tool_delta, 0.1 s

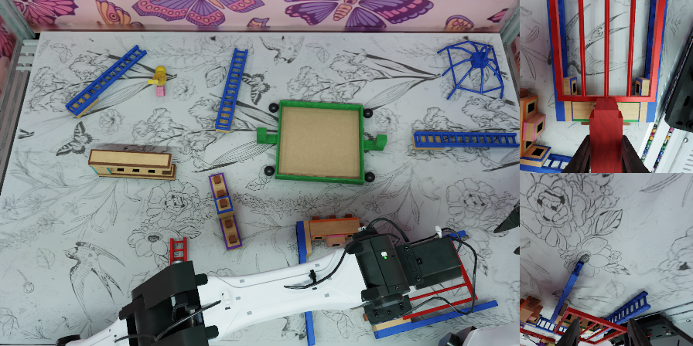R 430 764 210, -27 96 -7, 66 13 -74, 43. L 198 770 124, 25 97 6, 25 0 -97, 28. Camera 866, 0 92 40, 100 0 0

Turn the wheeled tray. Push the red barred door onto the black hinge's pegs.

R500500500500500500501 L499500503500500500472
